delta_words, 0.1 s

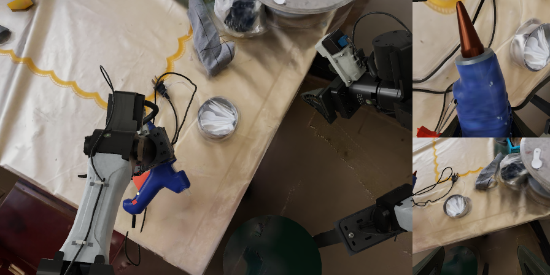R 218 813 356, -57 70 43, 67 10 73, 87. L -97 948 252, 28 94 21, 89 -34 30, 50. Camera 1055, 0 96 29, 100 0 0

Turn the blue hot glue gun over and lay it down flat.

R left 27 down 10 near 20 tipaway 1 ccw 7 tipleft 5 close 1 L right 11 up 37 away 1 tipaway 8 cw 4 tipright 8 close 42
